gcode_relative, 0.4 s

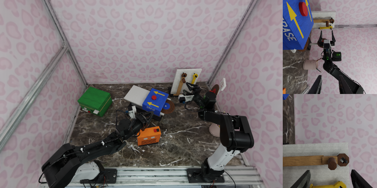R 494 -251 221, 88 47 -1, 3 -4 100, 68. L 267 4 246, 64 -76 0, -1 -1 100, 29. Camera -111 64 887, 64 -1 -77, -1 -100 0

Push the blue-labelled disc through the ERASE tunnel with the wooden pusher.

T1 G91 G1 X11.2 Y-0.2 Z1.0 A-1.7 B-1.0 C-0.3 S68.3
T2 G91 G1 X0.0 Y0.0 Z0.0 A0.0 B0.0 C0.0 S30.0
